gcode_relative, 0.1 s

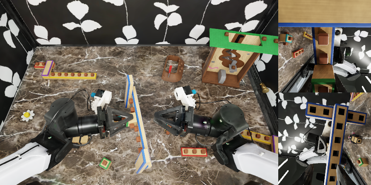R 219 -48 221, 17 98 3, 9 2 -100, 41. L 221 44 202, 20 -97 -13, 1 -13 99, 31. Camera 1 5 712, 53 1 -85, 0 -100 -1

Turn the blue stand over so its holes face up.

T1 G91 G1 X0.2 Y0.0 Z-0.3 A0.0 B0.3 C0.0 S40.4
T2 G91 G1 X-0.1 Y0.0 Z0.5 A-0.1 B-0.2 C-0.1 S0.0
